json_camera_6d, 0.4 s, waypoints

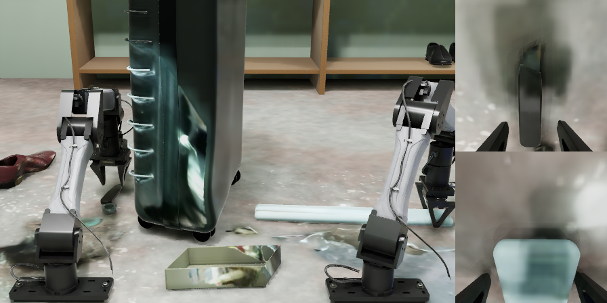R 531 163 1496, 0 94 33, -8 33 -94, 92. L -326 83 1641, 2 92 40, 99 4 -13, 53. Camera 663, 0 -94 -33
{"right": {"position": [0.531, 0.163, 1.496], "rotation": [0.997, 0.028, -0.075, -0.080, 0.333, -0.939], "gripper": 0.092}, "left": {"position": [-0.326, 0.083, 1.641], "rotation": [0.132, -0.397, 0.908, 0.991, 0.035, -0.128], "gripper": 0.053}}

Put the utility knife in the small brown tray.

{"right": {"position": [0.530, 0.097, 1.471], "rotation": [0.996, 0.038, -0.081, -0.089, 0.323, -0.942], "gripper": 0.092}, "left": {"position": [-0.329, 0.119, 1.638], "rotation": [0.141, -0.307, 0.941, 0.990, 0.040, -0.135], "gripper": 0.053}}
